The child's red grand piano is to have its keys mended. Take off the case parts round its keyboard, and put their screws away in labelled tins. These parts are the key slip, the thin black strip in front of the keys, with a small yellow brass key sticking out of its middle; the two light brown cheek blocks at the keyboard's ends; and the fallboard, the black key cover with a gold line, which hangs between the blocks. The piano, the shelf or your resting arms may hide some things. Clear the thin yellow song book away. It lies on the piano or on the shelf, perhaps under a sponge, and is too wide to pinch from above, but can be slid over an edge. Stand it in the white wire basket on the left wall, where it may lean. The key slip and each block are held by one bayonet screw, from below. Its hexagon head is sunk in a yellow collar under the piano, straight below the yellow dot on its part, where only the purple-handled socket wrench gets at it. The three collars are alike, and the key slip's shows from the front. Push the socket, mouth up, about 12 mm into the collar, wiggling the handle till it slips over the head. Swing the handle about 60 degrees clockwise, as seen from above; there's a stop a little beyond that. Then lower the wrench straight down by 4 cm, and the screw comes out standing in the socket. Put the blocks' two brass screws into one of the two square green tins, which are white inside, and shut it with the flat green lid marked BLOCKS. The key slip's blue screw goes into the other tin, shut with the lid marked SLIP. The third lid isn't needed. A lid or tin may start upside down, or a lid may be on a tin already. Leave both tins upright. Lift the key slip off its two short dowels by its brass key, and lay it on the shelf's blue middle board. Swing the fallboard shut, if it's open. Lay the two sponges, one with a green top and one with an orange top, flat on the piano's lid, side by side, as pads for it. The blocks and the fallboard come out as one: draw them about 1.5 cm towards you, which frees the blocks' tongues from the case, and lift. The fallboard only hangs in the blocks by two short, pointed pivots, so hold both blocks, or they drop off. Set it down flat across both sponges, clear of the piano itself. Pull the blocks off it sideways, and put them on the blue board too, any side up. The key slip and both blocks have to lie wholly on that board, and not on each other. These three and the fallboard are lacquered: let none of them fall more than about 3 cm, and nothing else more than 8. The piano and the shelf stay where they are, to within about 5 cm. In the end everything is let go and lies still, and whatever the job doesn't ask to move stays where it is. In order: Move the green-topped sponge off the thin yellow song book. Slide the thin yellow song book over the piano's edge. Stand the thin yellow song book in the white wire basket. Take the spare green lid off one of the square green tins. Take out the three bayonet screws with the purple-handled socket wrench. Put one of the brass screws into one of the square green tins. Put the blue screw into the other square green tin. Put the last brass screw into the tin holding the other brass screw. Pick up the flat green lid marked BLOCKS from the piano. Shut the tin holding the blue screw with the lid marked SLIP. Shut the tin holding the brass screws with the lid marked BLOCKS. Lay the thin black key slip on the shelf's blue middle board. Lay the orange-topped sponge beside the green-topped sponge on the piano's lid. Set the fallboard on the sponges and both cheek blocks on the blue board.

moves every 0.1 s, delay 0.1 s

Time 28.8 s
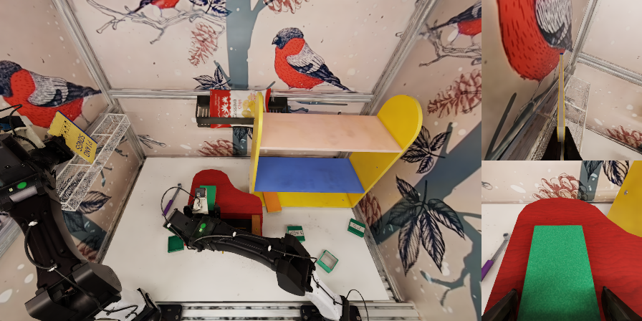C548 R470671351502550586600499499081 L366602367473519594592475531004

R536474468493498497513 L494519505501500501496
R560484468490499498507 L494512504
R572484475490500502500 L497509504
R579486477489500503500 L499506504
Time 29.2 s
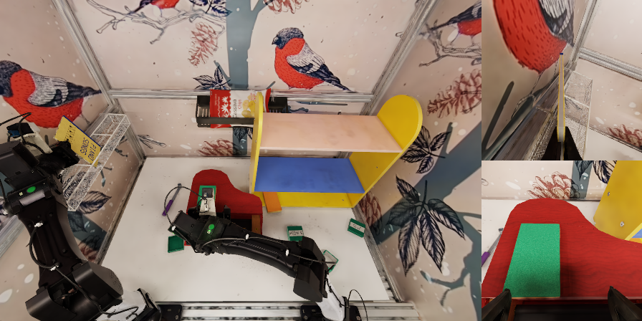C548 R481664343502555583600496500094 L366607368473519595592475531004

R580490477488500502500 L499505503
R581497475487499500500 L499506503
R581503472485497497500 L500505503
R581513474484497496500 L500502502
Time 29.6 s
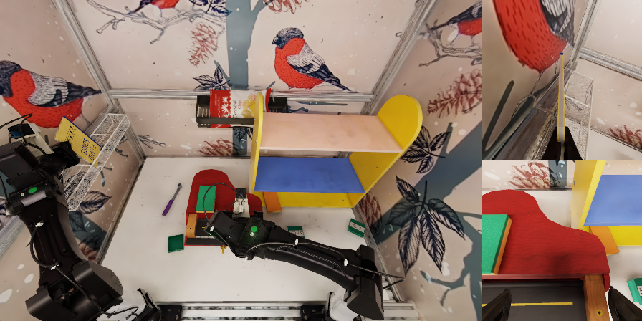C548 R507659336502564577600499499094 L366608368473518595592476531004

R579518477484496496500 L501502501
R572529485485495498500 L501502501
R564535491486494501500 L501502501
R558542496486493501500 L500503501
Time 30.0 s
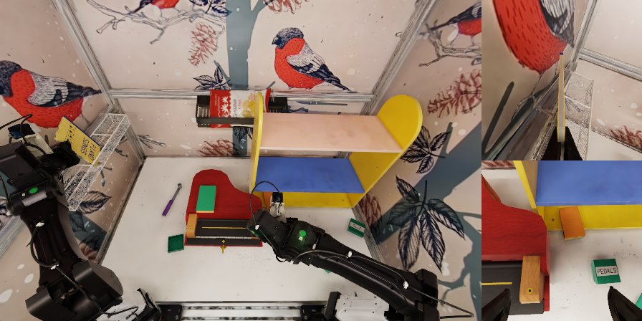C548 R535663330504574568600498496094 L366608369473517595592476530004

R553545498486492502500 L500503500
R549547500486490502500 L500502500
R547548501487489502500 L500502500
R528551507491488502500 L500502500
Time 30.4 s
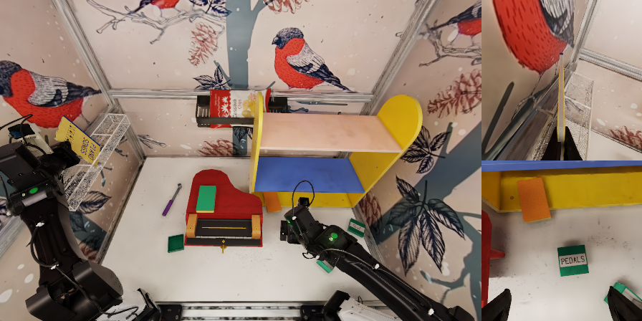C548 R556675330506582557600498493094 L366608369473517595592476530004

R510553512495488502500 L501502500
R493537512499488502500 L501502501
R489518511502491503500 L500502500
R490502510504493504500 L500502500
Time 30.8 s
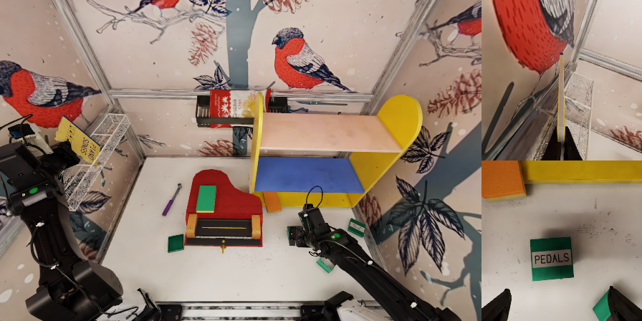C548 R566692330504588547600497498094 L366608369473517595592476530004

R493500507503495503500 L500502500
R495502503501496502500 L501502501
R495503501501497502500 L500502500
R497504500 L500502500
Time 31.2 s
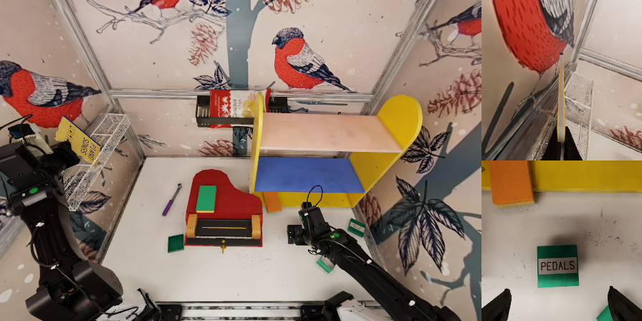C548 R565691333501587549600499501094 L366608369473517595592476530004

R498504499 L500502500
L500502500
hold
hold
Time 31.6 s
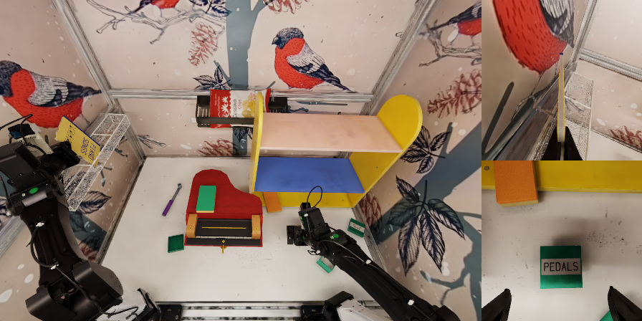C548 R564692333499587550600500502094 L366608369473517595592476530004

L501502501
hold
hold
L499502500
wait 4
R501513504 L500502500499500499534
R501527509500499499500 L500502500499500499534
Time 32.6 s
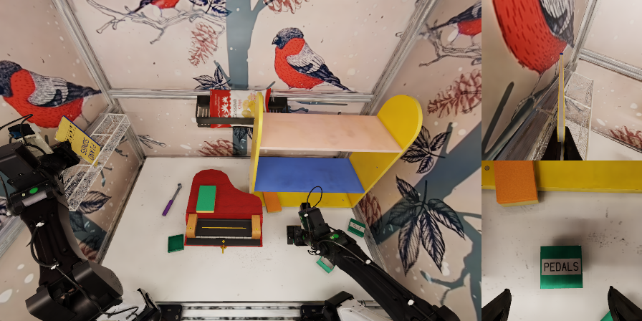C548 R564693333499587550600500503094 L366608369473517595592476530009

R500538513 L500500500500500500523
R498540517501498500500 L499495501
R496529520503498502500 L502494489501500501500
R495519520505498503500 L506496476500501500500
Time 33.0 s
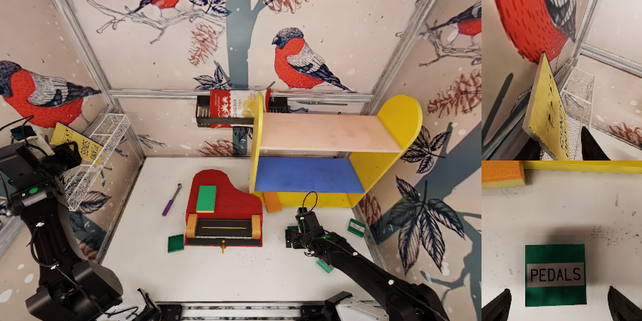C548 R565704333501589546600498502094 L366610368474520594592474531037

R494507518505498503500 L513495465
R494501512504498502500 L518492456499501500500
R496499508503499501500 L538493459496505502509
R497500505 L553499463492509503509
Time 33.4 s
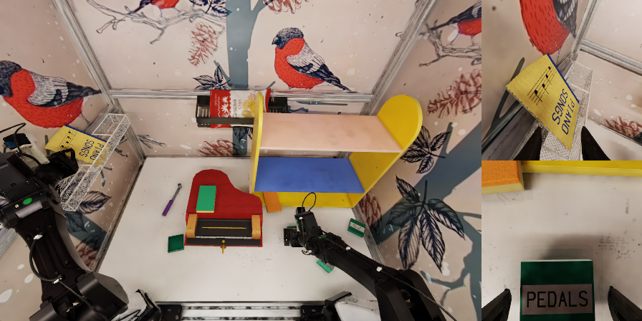C548 R565709337499587549600499503094 L369609359475522594591473531039

R498501503 L564514471484513504500
R498502502 L566524476477515505500
R499502501 L563548487472518505500
L555564491469518505500
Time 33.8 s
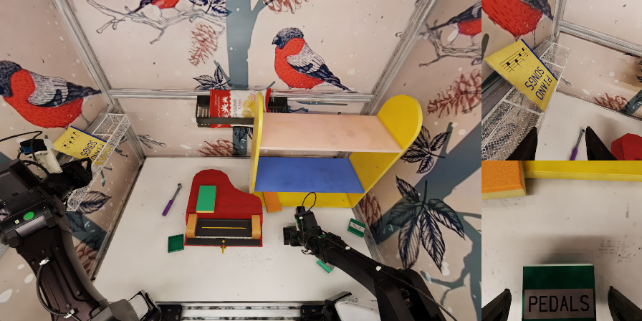C548 R564709338499587550600500503094 L388610350486533593596479521046

L543576495470517506500
L534582498472517507500
L526580505476516510500
L521574513481516512500
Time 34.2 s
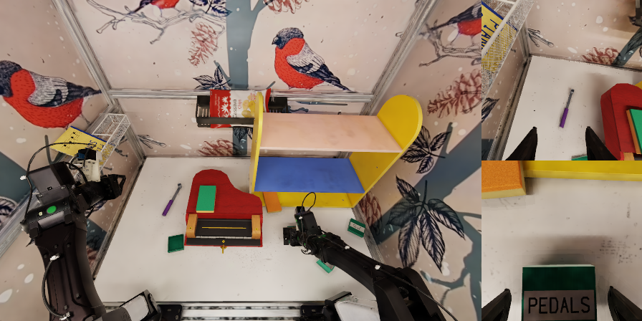C548 R564709338499587550600500503094 L403628350503555583599485506046

L518572517483515512500
L515571518486514511500
L510569520489512511500
L507568523492511510500
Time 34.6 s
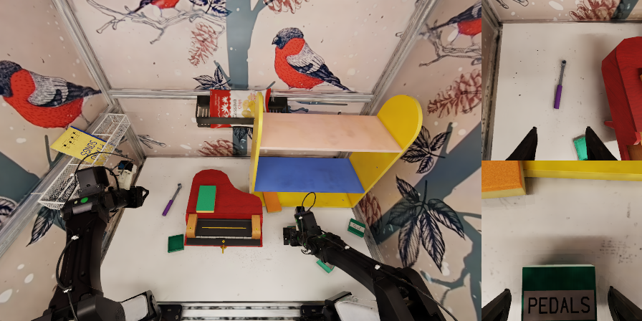C548 R564709338499587550600499503094 L414656354514574566599491488046

L502567528495509509500
L499566532497507508500
L497564534500505507500
L497562536501504507500
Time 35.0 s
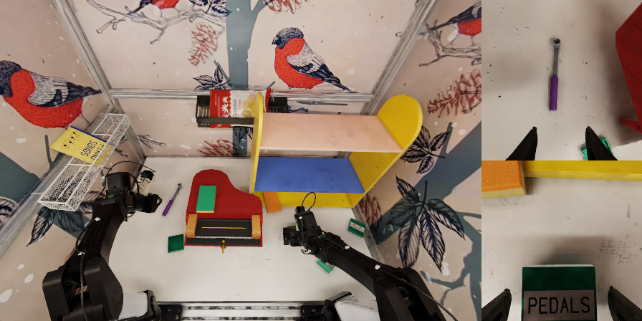C548 R564709338499587550600499503094 L418680360518582555597493479046

L496552534504502506500
L496543534506500505500
L495523524507499505500
L495508517506499504500
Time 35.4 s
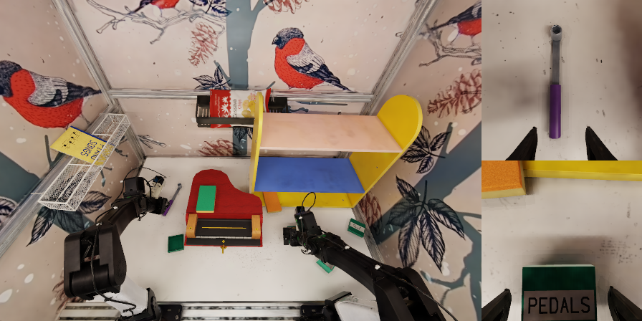C548 R564709338499587550600499503094 L418699368518583553597495475046

L495499509505499503500
L496499505503498502500
L497501502
L497503500
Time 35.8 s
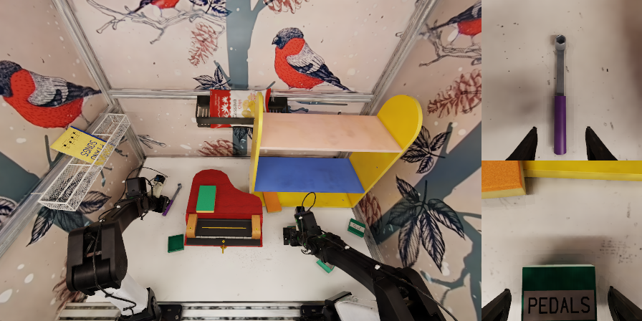C548 R564709338499587550600499503094 L418699371516580557597498475046

L498503499
L499503499
hold
hold
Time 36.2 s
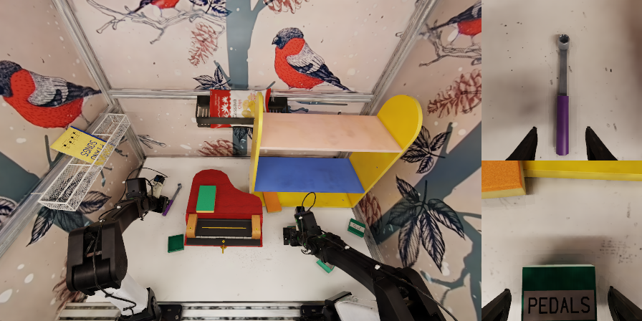C548 R564709338499587550600499503094 L417699371514580558597499477046

hold
hold
R500500500500500500460 L503512507
R500500500500500500460 L506522516500502500500
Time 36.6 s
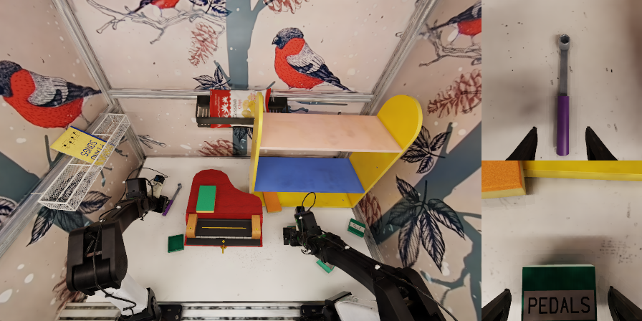C548 R564709338499587550600499503085 L417699371514580558597500477046

R500500500500500500460 L506530521
R500500500500500500460 L505529524502501501500
R500500500500500500460 L501516523504500501500
R500500500500500500460 L498506522506499501500
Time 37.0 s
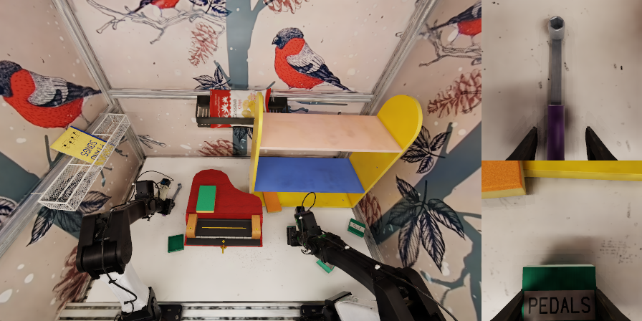C548 R564709338499587550600500503064 L420711374516583554597498475046

L497504516505499501500
L498506512504500501500
R500481500 L499503509
R500463499 L499501506
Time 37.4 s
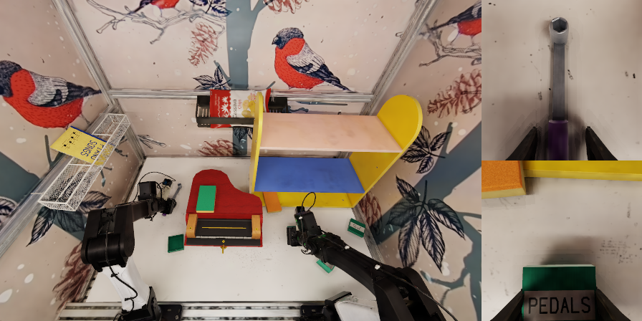C548 R564709338499587550600500503064 L420714377515581556597499475046

R515451505501512500490 L499499504
R529448510502523499490 L499500503
R545470510498535498490 L499501502
R554489508495541498490 L499501502
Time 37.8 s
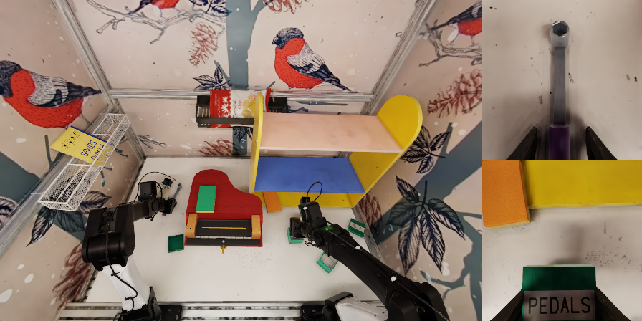C548 R567694342503585553600501493064 L420715378515580557597500475046

R556503509494545498490
R555507511496546498490
R553507515500546498490
R554508516502547498490
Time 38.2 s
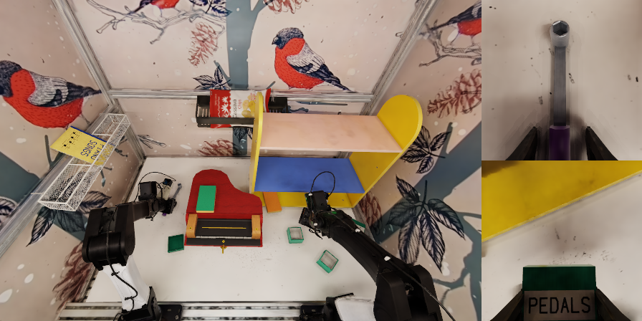C548 R582695347524588541589498453064 L420715378515580558597500475046

R552515520505545499490
R550521524507544499490
R536531515506533498490
R524535506505523497490
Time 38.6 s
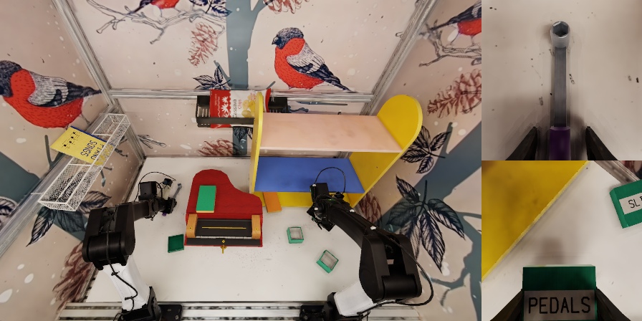C548 R597703353539588527562497421064 L420715378515580558597500475046

R512531501504512498490
R506529498502506499490
R506518498502504498490
R506509498502503498490
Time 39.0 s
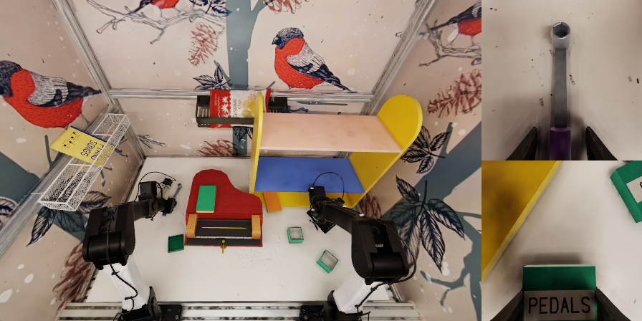C548 R599713354541588525553499415064 L420715378515580558597500475046

R506503497501503498490
R506502496500503498490
R506503494499503498490
R506503493499503498490
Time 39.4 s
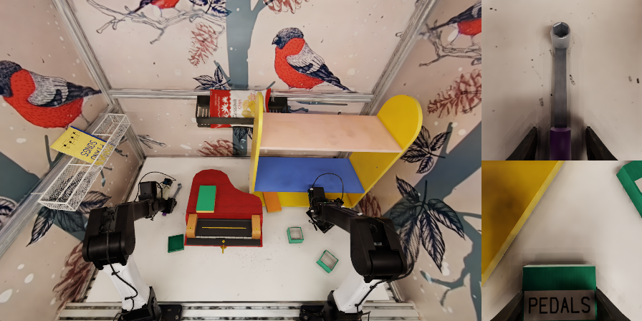C548 R599714355541587526552501415064 L420715378515580558597500475046

R506502494499503498490
R505502494499502498490
R503500497
R502501497
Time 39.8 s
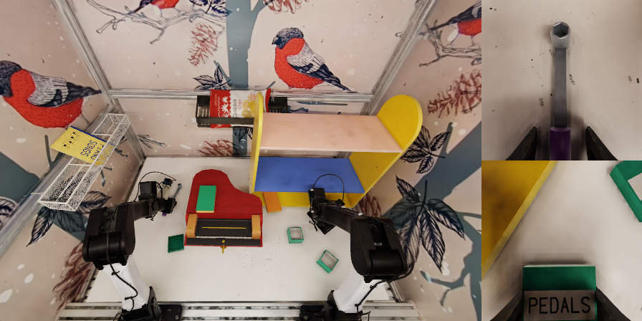C548 R600715354542587525551500414064 L420715378515580558597500475046

hold
hold
hold
hold
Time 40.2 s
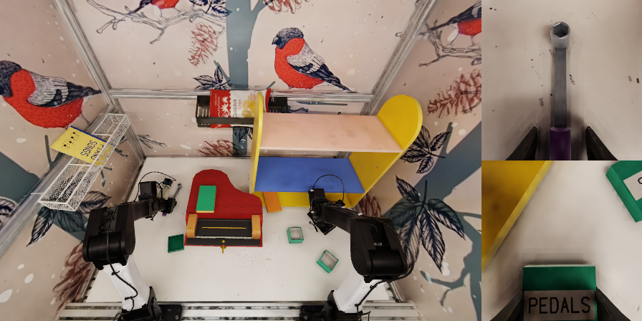C548 R601715354543587525550499414064 L420715378515580558597500475046

hold
R499499500500500500515 L501499500500500500460
R499499501500500500515 L501500500500500500460
R499499501500500500514 L500500499500500500475
L500500500500500500483
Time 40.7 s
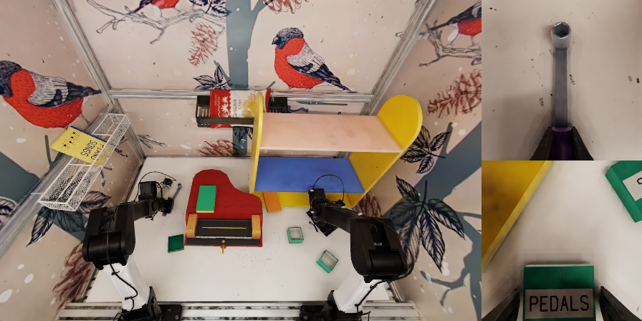C548 R601715353544587524550499413077 L420715378515580558597500475018

L500500500500500500483
L501500500500500500483
L500484497499500500490
L501469495498499499490
R494482499 L504462477496499498490
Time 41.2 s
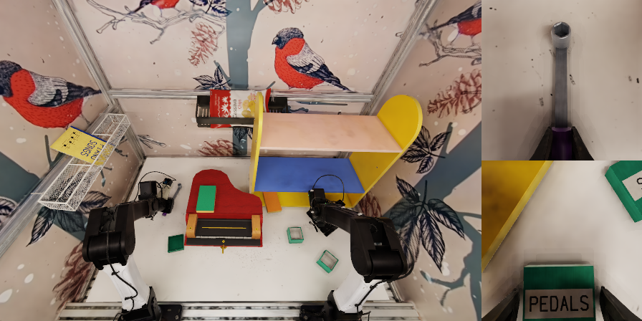C548 R601715353544587524550499413078 L420715378515581557597500475018

R489464498500498501500 L506458462496499498490
R485449488500489501500 L508458446496498497490
R483440479500481502500 L511467432494497496490
R489439469499471501500 L514476423491497496490
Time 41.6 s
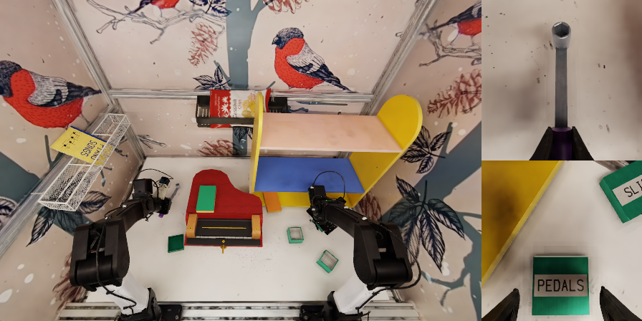C548 R599706353543586527553500415078 L422702368516583554597498475018

R494445462497464500500 L516479421489496497490
R494446462497458499500 L517484421487494499490
R493441467498455498500 L517489419484492502490
R488441469499452498500 L518499416479490506490
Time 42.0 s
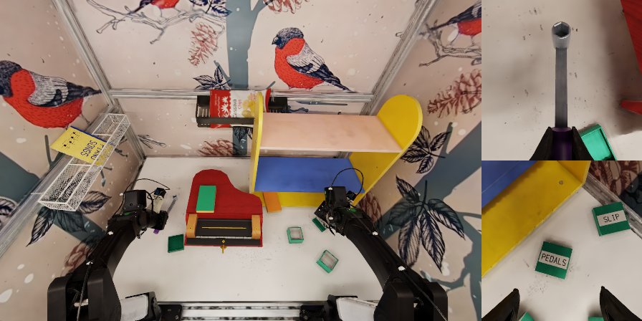C548 R598684344534584542575503434078 L426692345515586549597495478018

R485440470499450498500 L517505413475487508490
R483439470500449498500 L514511411471484511490
R480440469501448498500 L509513409470481514490
R481445472500448498500 L509515410473480515490
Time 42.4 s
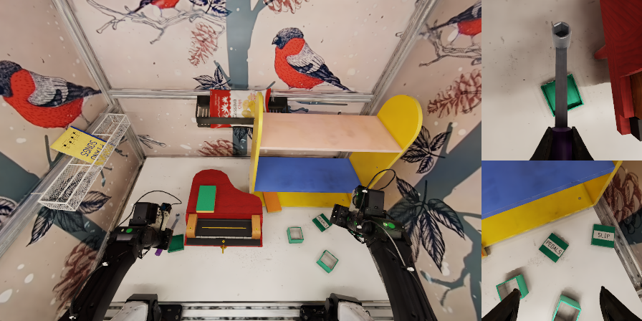C548 R599663335517583554595501468078 L436689323507594533598498483018

R482449474500448498500 L509516412478478516490
R481469483499460500500 L518520427492478511490
R478487490499471502500 L526523442505476507490
R477500494499480504500 L533529459519476503490
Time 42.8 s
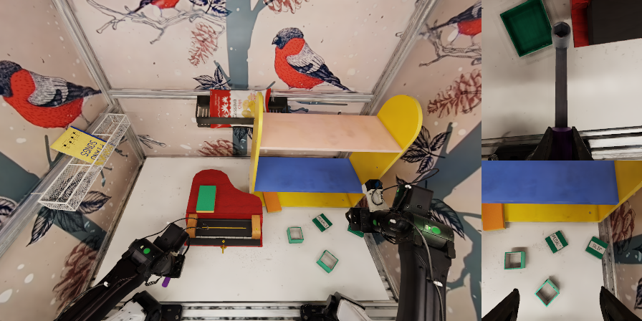C548 R600648328501583556600497502078 L447693298497599517599506485018

R483499498501487504500 L537531473530474500490
R487496501503491503500 L546533483539474495490
R489495503504493503500 L557531489547475489490
R491495503503495503500 L544520500540478486490
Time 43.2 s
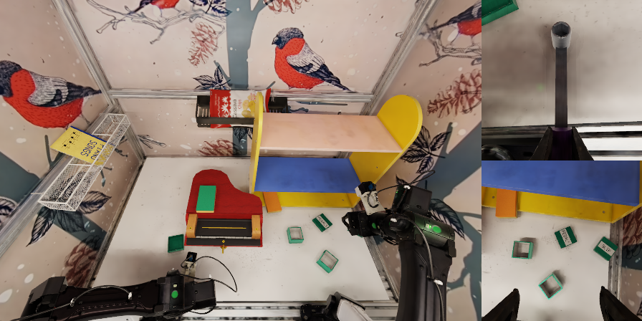C548 R596649327494584554599498514078 L460702285491594534599513490018

R494496502503497502500 L528507509530481483490
R497497501 L515492516519484482490
R499498501 L506488516513490488490
R500498501 L499490513510494495490
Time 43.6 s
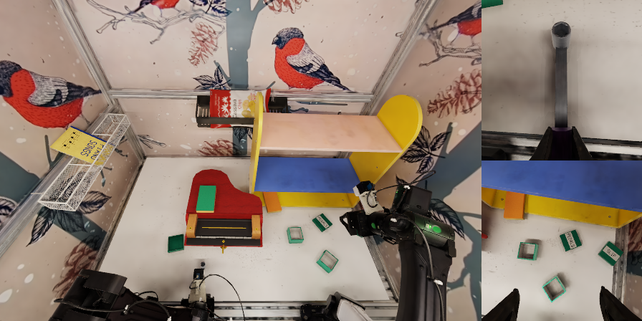C548 R595648327490583555598500517078 L470709282494584553600504506018

L495491511508497499490
R502498500 L494492510508498501490
R502499500 L494493509507499502490
L493495507505500503490
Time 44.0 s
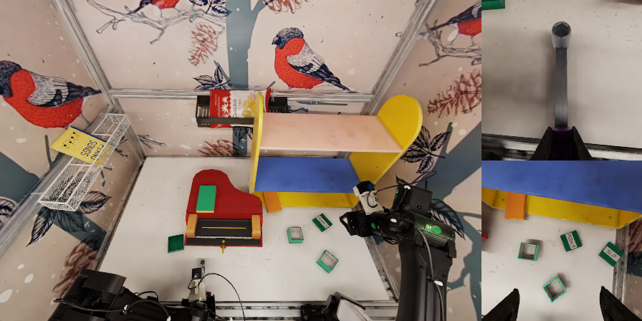C548 R594648327490583555598500518078 L471708284496583556600499510018

L494497504503500503490
L496498502
L498499500
L499500500
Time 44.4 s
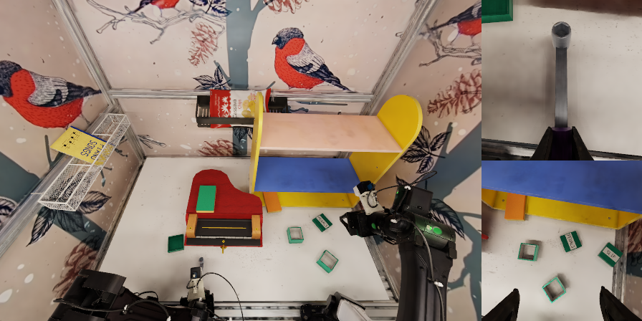C548 R594648327490582556598500518078 L469706286494580560599500510018

hold
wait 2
L499501513499495500490
L498501526498490500490
L498501539498485500490
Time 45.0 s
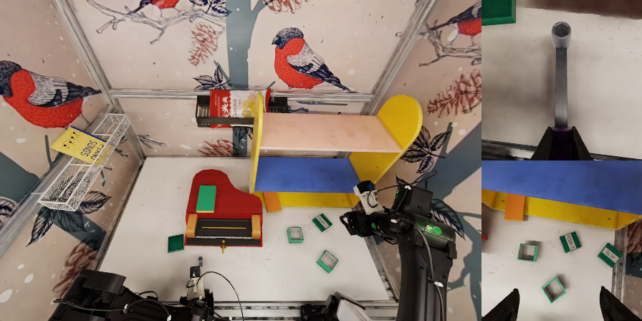C548 R594647327490582556598500518078 L468706288491580560599501514018

L501502542498484498490
L504502543498485498490
L504504543498486498490
L506500532499490498490
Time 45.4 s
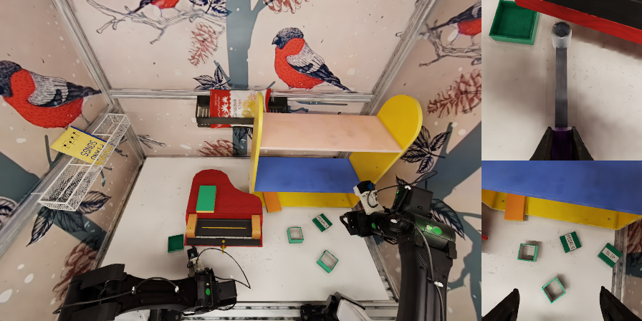C548 R594647327490582556598500518078 L466706301477581555593502536018

L508496520500495497490
L509496509
L506499504
L504501502
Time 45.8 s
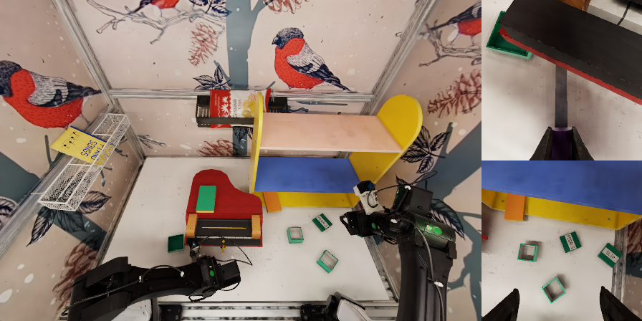C548 R594647327490582556598500518078 L467705308474581553590501543018

L503501502
L503501502
L503501502
L503501502
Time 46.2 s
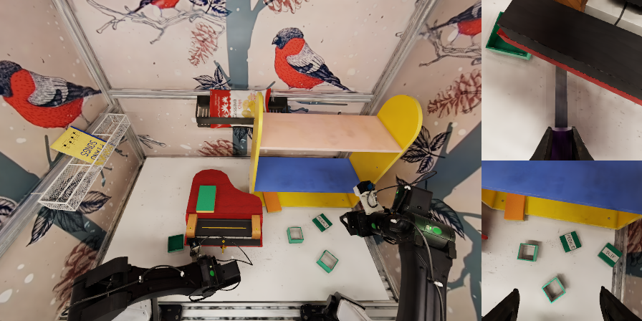C548 R595648327490582556598500518078 L467705308474581553590501543018

L503501501
L503501501
L503501500
hold
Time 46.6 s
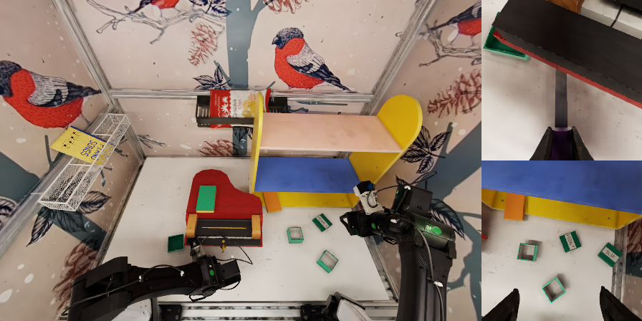C548 R595648327490582556598500517078 L467705308475581553591500542018

hold
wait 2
L500497500
L499493501
L499491501
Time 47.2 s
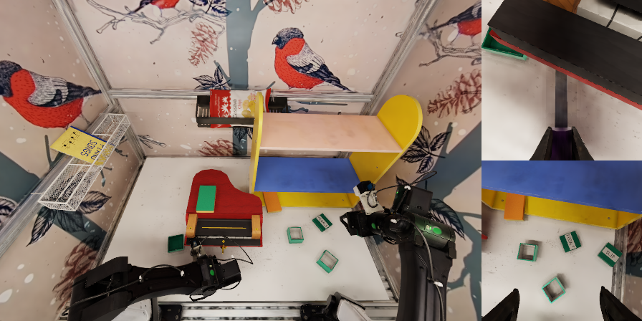C548 R595648327490582556598500517078 L468705308475581553591500542018

L498491500
L497493499
L496495498
L496496498
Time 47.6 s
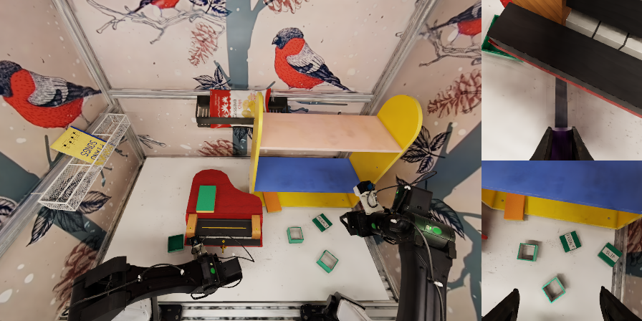C548 R595648327490582556598500517078 L469703309476581553590499543018

L496496498
L496496498
L497497499
L498498499
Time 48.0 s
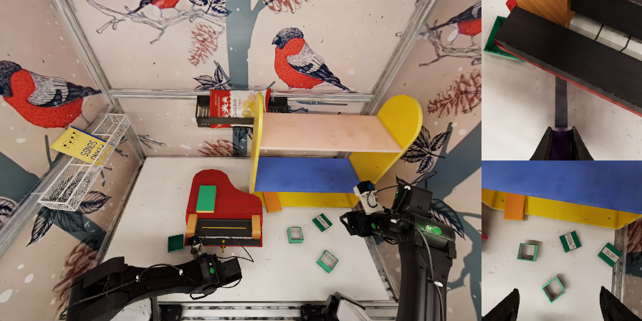C548 R595648327490582556598500517078 L468702309476581553590500543018

hold
hold
hold
hold
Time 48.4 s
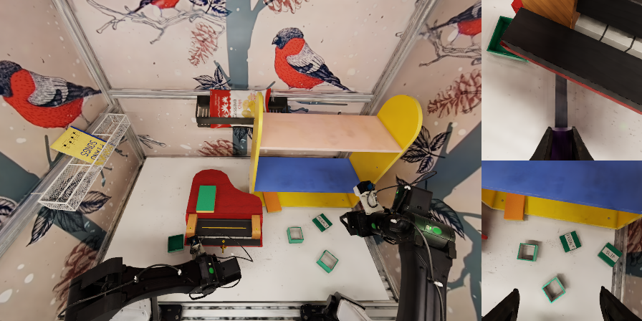C548 R595648327490582556598500517078 L467702308475582552590501543018

hold
L501496501
L501493501
L500494501
L500496501
L501497500
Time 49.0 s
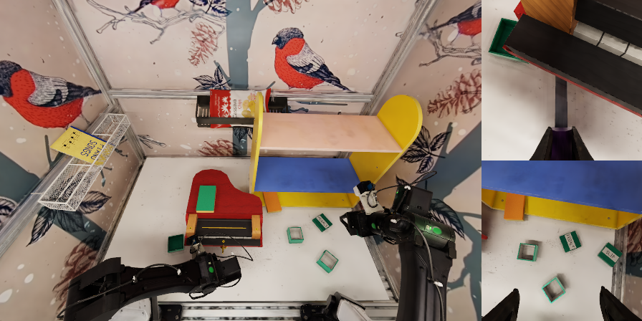C548 R595648327490582556598500517078 L467701309475582552590500543018

L501498500
hold
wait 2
L497498503504502501490
L494497506507505502490
